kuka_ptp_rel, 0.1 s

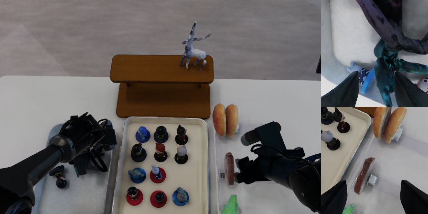R joints 24 71 -52 1 41 -1, 293 -176 187, 51 24 -83, 42 -91 -1, 58. L joints -21 105 -65 33 57 33, 349 278 68, 17 41 -89, -93 -24 -29, 38. Camera 5 -12 866, 52 7 -85, 6 -100 -4

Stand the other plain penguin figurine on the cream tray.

R: GRIP(59.3)
L: PTP_REL {A1 -0.55, A2 -0.84, A3 -0.61, A4 -0.56, A5 1.32, A6 0.42}
L: GRIP(37.8)
